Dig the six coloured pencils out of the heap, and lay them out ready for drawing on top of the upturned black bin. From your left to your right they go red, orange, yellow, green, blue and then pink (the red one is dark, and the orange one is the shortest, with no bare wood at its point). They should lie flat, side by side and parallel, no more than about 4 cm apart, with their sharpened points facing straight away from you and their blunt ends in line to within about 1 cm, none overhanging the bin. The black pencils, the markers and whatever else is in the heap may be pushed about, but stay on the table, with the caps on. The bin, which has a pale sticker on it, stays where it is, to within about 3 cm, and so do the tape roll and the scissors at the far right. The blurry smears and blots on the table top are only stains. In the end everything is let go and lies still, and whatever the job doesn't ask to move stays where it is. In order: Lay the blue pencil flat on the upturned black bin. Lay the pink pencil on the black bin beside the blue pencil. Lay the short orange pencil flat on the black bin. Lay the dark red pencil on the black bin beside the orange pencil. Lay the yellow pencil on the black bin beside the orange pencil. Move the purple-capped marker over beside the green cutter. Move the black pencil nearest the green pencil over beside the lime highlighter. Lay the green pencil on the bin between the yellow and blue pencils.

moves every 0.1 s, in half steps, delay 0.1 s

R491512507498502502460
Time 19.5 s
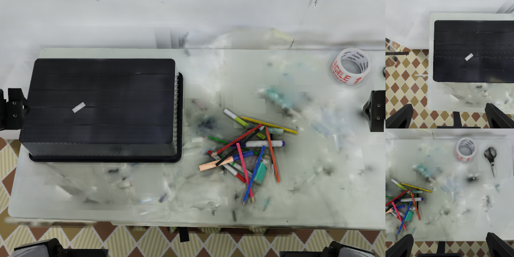C568 R589644317502590544600498498092 L410643319499588547600501501092

R480526515497504505460
R454556529494508511460
R435576542492514515465
R412596549489522520476
R399604555487530522492
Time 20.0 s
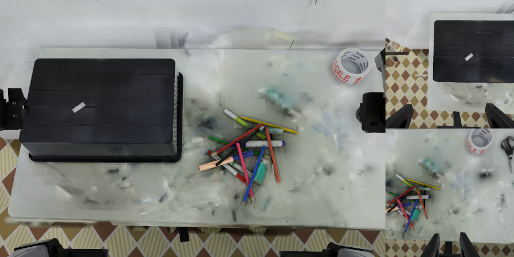C568 R579655319496593537600504499023 L410643319499588547600501501092

R388610549485538522500
R385614541483542521500
R386616523484546516500
R388620511484546513500
R404616494487544508500
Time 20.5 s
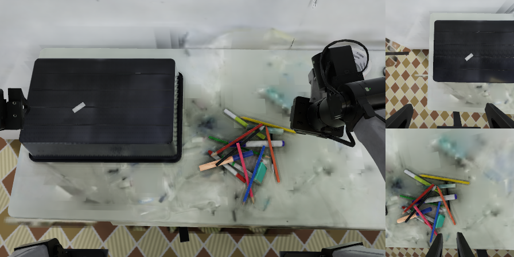C568 R555680322490597521598513484019 L410643319499588547600501501092

R417612486489542506500
R448592490492536503500
R469572495494528499500
R488554504495520497500
R498546502493514493500
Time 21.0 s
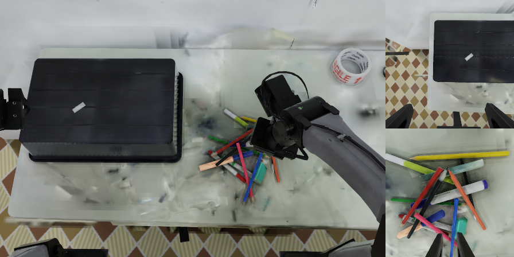C568 R541701317491599512594512467019 L410643319499588547600501501092

R502532500493508493500
R504520497495506493500
R506510497497504494500
R506506497497504494500
R506506497497502494500
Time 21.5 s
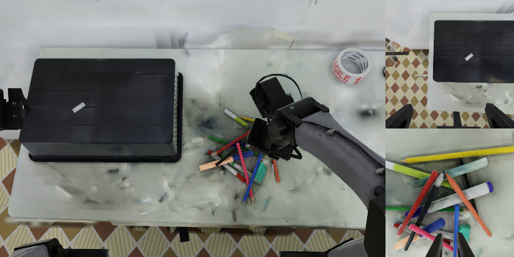C568 R540705318493599510592510463019 L410643319499588547600501501092

R505506495497502494500
R505504495
R503502495
R504502497
hold
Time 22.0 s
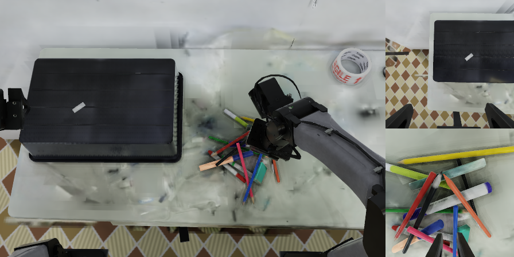C568 R541705318495599510592509462019 L410643319499588547600501501092

hold
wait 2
R500514498494500499500
R502530498489500496500
R503542493485500494500
R503542493485500494500
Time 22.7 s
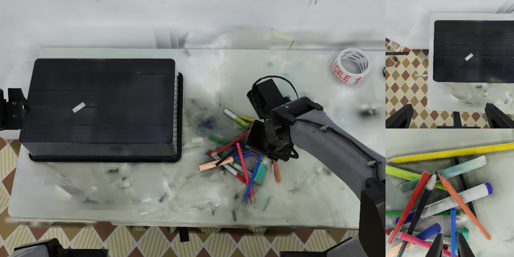C568 R541709317497600505592505462019 L410643319499588547600501501092

R503532495489500496500
R501526496491500495500
R500512500
R498504502
R499498506
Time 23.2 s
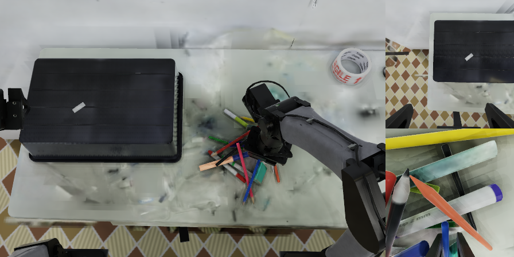C568 R542716315501600497592498462019 L410643319499588547600501501092

R497496507
R497496507 L510504513502508502460
R497496507 L522508525504518501460
R497496507500500502482 L552520553513538504477
R497496507500500502482 L576528578519556507500
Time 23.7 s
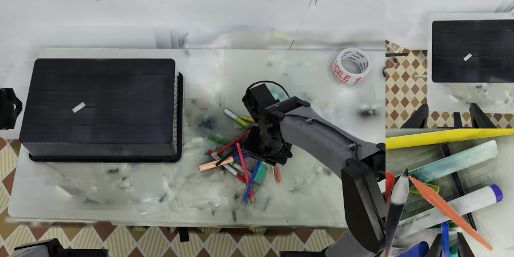C568 R542716315501600497592498462013 L412644320500588547600501497053

R499498504500500502495 L612536599530578510500
R500498500500500502495 L632532610540594510500
R499484504505500503495 L649532607550604511500
R495470509509500507495 L661526602558610510500
R488442516516498512495 L670522582566614510500
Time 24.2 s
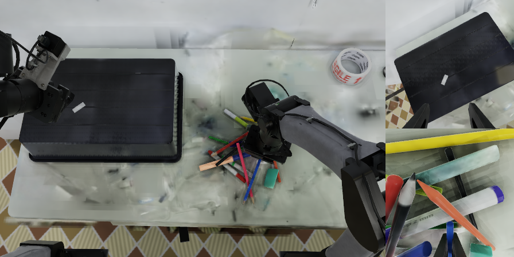C568 R542716316501600498592498462006 L438657335525581553581512443051

R481412523523494519495 L676514569572618510500
R454376529514472538495 L678510544580618508500
R433356526496448553495 L678508528584616506500
R420360518488428567495 L675506504589614503500
R417376500483414575495 L672502489593612500500
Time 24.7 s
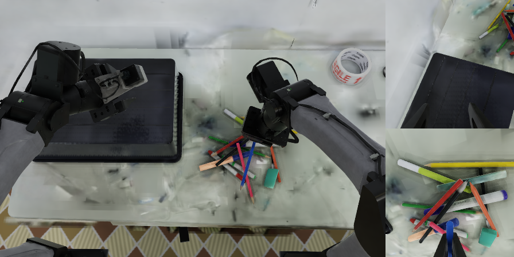C568 R534697325483598507595518474006 L467666339556566550531540413051

R420416476483414573495 L666500463598610496500
R420434467487422573495 L662498446602608491500
R430446466491440564495 L652498421603604487500
R441450472496454555495 L648498405605602482500
R460464478498470539495 L627494400596590478500
